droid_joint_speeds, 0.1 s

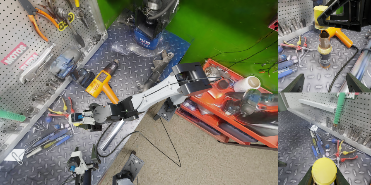R joints 53 88 49 20 9 3, 302 124 194, 69 65 -32, 68 -73 0, 32. L joints 37 60 29 -45 69 75, 225 203 140, 63 -69 -35, -74 -67 0, 72. Camera 66 19 804, 15 -23 -96, -83 -56 0

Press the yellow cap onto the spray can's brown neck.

[0.00, -0.01, 0.01, -0.03, 0.01, 0.00, 0.89, 0.00, 0.00, 0.00, 0.00, 0.00, 0.00, 0.21]
